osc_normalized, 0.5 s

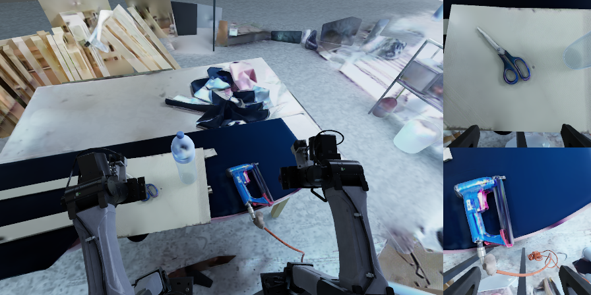R 274 -232 302, 47 8 -88, 4 -100 -7, 83. L 253 306 299, 50 3 -86, 16 -99 6, 84. Camera -61 25 886, 64 -3 -77, -5 -100 0

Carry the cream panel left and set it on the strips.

[-0.189, 0.591, -0.187, 0.472, -0.147, 0.000, -0.40, -0.260, 0.320, -0.208, -0.301, -0.430, 0.588, -0.53]
